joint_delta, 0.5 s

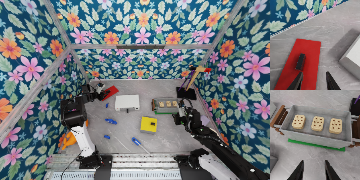R joints 14 51 23 -10 1 2, 281 -240 121, 75 17 -64, 21 -98 -1, 36. L joints 17 121 75 -1 49 38, 512 332 82, 64 -58 -50, -66 -75 1, 43. Camera -44 63 804, 63 0 -77, 0 -100 0

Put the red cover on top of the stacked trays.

R540476436583539519501 L542616624423594610500
